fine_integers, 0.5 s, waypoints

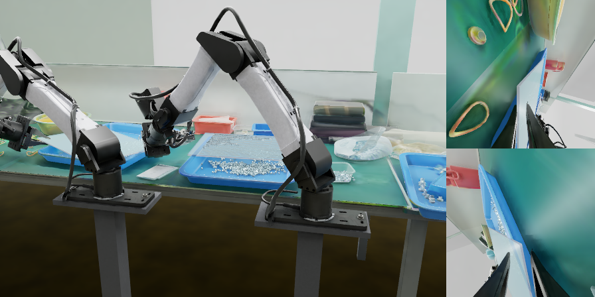R 314 257 35, 65 48 -59, -47 -35 -81, 30. L 297 597 43, 78 -43 -45, 39 -22 89, 12. Camera -807 -226 418, 93 22 -30, 23 -97 0
31393,25688,3450,-20089,10121,-5175,2969,29673,59671,4293,18166,10685,6687,1200

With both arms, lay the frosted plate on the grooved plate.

31385,25649,3430,-20104,10112,-5181,1630,29595,59579,4124,18129,10780,6558,898
